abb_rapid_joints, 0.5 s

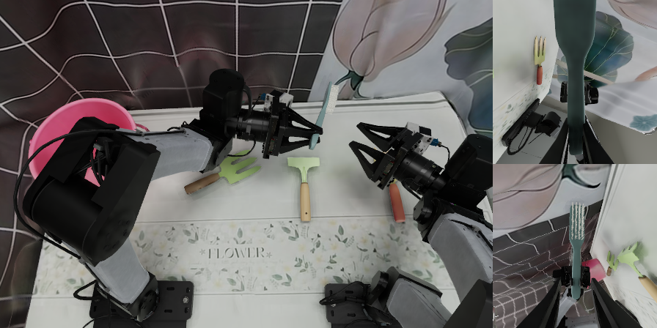R joints -25 66 18 21 -69 84, 286 -188 157, 69 71 -16, -35 12 -93, 44. L joints -29 106 49 42 67 -99, 287 -103 166, -11 -99 -10, 37 -14 92, 18. Camera -3 0 700, 40 4 -92, 2 -100 -4
T_ROB_R: MoveAbsJ [-24.7,66.1,17.9,21.1,-68.6,84.1], vmax, fine, tool0;
T_ROB_R: g_MoveTo 44.3;
T_ROB_L: MoveAbsJ [-28.5,105.6,48.8,42.3,67.5,-99.1], vmax, fine, tool0;
T_ROB_L: g_MoveTo 17.5;

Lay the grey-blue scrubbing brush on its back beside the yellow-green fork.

T_ROB_R: MoveAbsJ [-24.6,66.2,16.7,23.1,-69.7,84.8], vmax, fine, tool0;
T_ROB_R: g_MoveTo 45.3;
T_ROB_L: MoveAbsJ [-28.8,107.0,48.6,45.7,69.1,-99.3], vmax, fine, tool0;
T_ROB_L: g_MoveTo 0.0;
